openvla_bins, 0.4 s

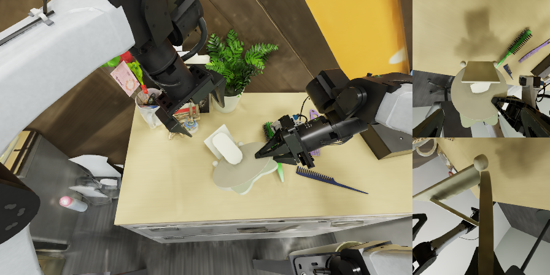R 120 42 435, -82 43 38, 55 77 32, 9. L -4 -42 416, 46 53 71, 73 -68 4, 89. Camera 556, 3 -52 -85

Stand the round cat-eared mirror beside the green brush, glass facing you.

128 117 136 88 142 146 0 120 120 114 129 125 117 248
